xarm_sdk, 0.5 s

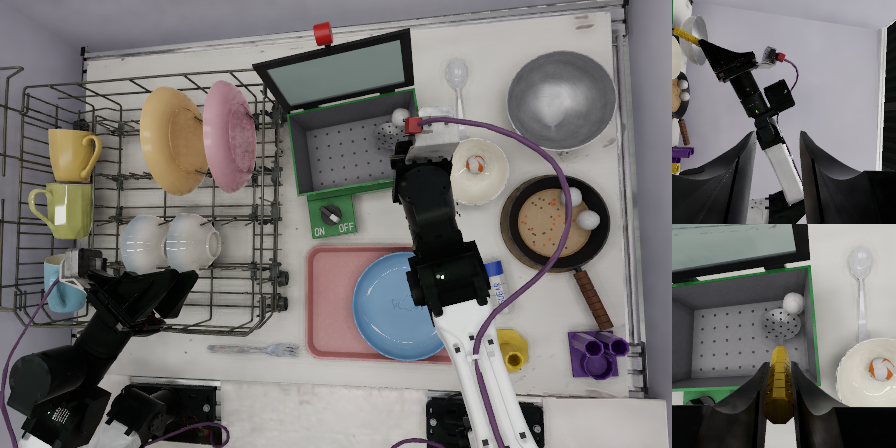R 448 -187 191, 85 18 -50, 10 -98 -19, 16. L 269 112 339, 80 -60 2, 7 12 99, 33. Camera 288 -206 876, 8 19 -98, 0 -98 -19
right.set_servo_cartesian([448.1, -186.5, 191.2, -159.7, -57.7, -11.7])
right.set_gripper_position(152)
left.set_servo_cartesian([268.7, 112.4, 338.7, 89.1, 8.2, 52.9])
left.set_gripper_position(314)

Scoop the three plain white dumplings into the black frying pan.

right.set_servo_cartesian([468.8, -185.1, 192.1, -162.5, -57.4, -9.3])
right.set_gripper_position(0)
left.set_servo_cartesian([268.7, 112.4, 338.9, 89.0, 8.2, 52.9])
left.set_gripper_position(313)
